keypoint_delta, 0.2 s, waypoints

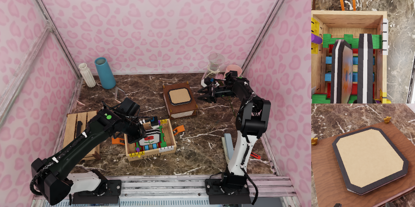R 233 800 589, -86 47 19, 21 0 98, 43. L -64 735 321, 49 87 10, 19 0 -98, 12. Camera 940, -2 83 55, 100 2 0

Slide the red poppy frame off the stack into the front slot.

R500499501499501495501500504 L501501501496501511501501488
